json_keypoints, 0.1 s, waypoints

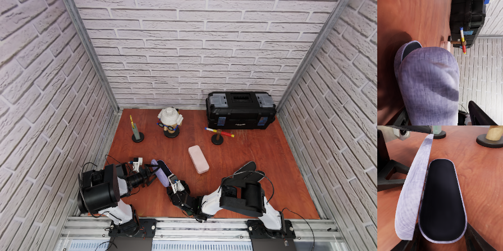R 197 146 14, 73 54 -43, 59 -81 -1, 56. L 250 227 57, 53 -80 -28, 14 -24 96, 73. Camera -116 73 900, 62 -1 -78, 1 -100 2
{"right": {"points": [110.2, 81.5, 65.0, 175.0, 176.6, 14.0, 219.9, 115.3, 13.4]}, "left": {"points": [185.8, 323.2, 90.2, 256.2, 216.1, 101.8, 242.9, 238.2, 12.2]}}

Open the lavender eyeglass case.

{"right": {"points": [110.7, 80.5, 65.2, 181.5, 167.4, 14.0, 214.5, 122.3, 13.6]}, "left": {"points": [184.3, 331.2, 93.0, 258.0, 225.8, 101.9, 241.0, 248.5, 12.1]}}
